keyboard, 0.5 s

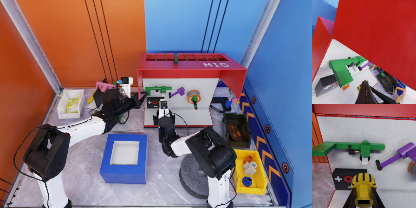R 40 706 583, -2 5 100, 100 -4 2, 24. L -47 622 595, 74 9 67, 59 -57 -57, 0. Camera 873, 0 76 65, 100 0 0

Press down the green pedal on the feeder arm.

R> w9 x11
